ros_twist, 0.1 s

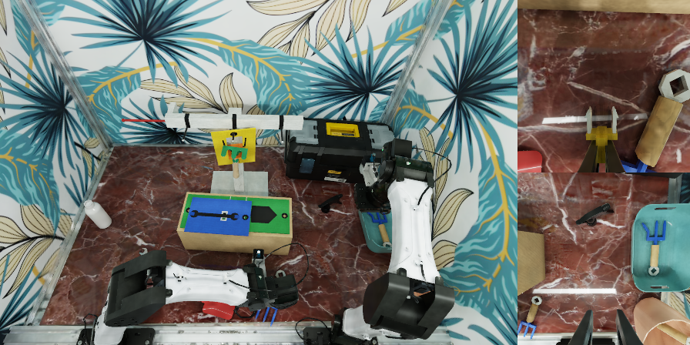R 296 -368 243, 29 1 -96, 0 -100 -1, 23. L 131 -78 27, 33 -3 -94, -4 -100 2, 8. Camera -108 -64 896, 62 -2 -78, 0 -100 2

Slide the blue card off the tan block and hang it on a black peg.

right_twist: {linear: {x: 0.000, y: 0.000, z: 0.000}, angular: {x: 0.00, y: 0.00, z: 0.00}}
right_gripper: {position: 0.024}
left_twist: {linear: {x: -0.002, y: 0.006, z: -0.021}, angular: {x: 0.04, y: 0.02, z: -0.03}}
left_gripper: {position: 0.000}
